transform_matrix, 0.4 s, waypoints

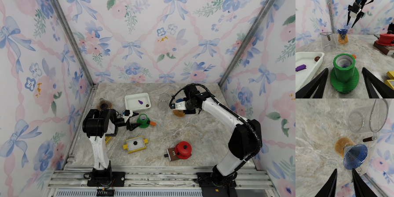R 388 -169 147, 41 3 -91, 91 4 41, 35. L 350 145 66, 25 -96 -9, -97 -25 0, 79. Camera -120 83 879, 63 0 -78, 0 -100 1
right matrix: -0.049 0.911 0.409 0.388 0.999 0.041 0.028 -0.169 0.009 0.410 -0.912 0.147; gripper: 0.035
left matrix: 0.024 -0.967 0.252 0.350 -0.084 -0.253 -0.964 0.145 0.996 0.002 -0.087 0.066; gripper: 0.079

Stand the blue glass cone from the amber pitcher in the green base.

right matrix: -0.045 0.913 0.406 0.398 0.999 0.039 0.024 -0.166 0.006 0.407 -0.914 0.125; gripper: 0.036
left matrix: 0.014 -0.967 0.253 0.350 -0.086 -0.253 -0.964 0.144 0.996 -0.008 -0.087 0.065; gripper: 0.080
